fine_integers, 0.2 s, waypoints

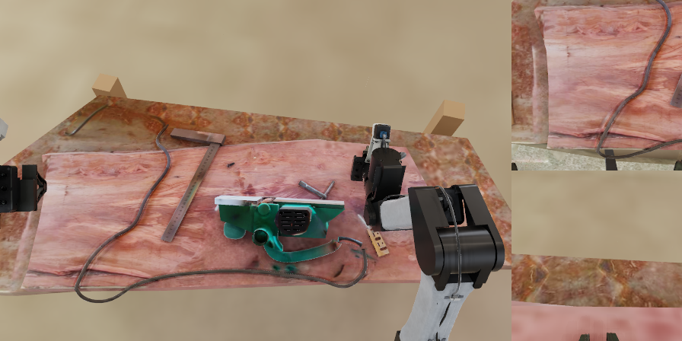R 490 -324 42, 89 -14 -44, -14 -99 5, 11. L 278 356 314, 46 1 -89, -1 -100 -1, 92. Camera -12 -30 893, 47 -1 -88, -3 -100 0
48997,-32444,4152,25661,-1378,16022,1146,27787,35639,31413,-30392,180,-7494,9220

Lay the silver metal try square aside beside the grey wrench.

48970,-33236,3353,25477,-1685,16028,1073,27790,35637,31423,-30391,183,-7500,9220
